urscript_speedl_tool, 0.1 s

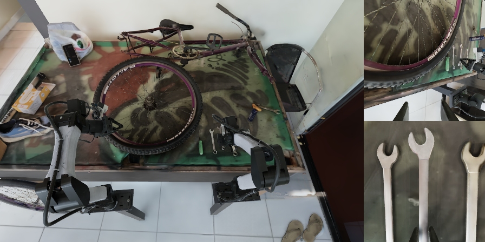R 226 940 463, -5 94 35, 100 3 5, 9. L -297 724 427, 60 71 38, 75 -66 4, 33. Camera 978, -1 84 54, 100 1 0

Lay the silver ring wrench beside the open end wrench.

speedl(in_tool([-0.006, 0.003, 0.017, 0.00, 0.00, 0.00]), a=5) # right
rq_move(255) # right
speedl(in_tool([-0.005, -0.002, 0.002, 0.02, 0.02, 0.01]), a=5) # left
rq_move(161) # left
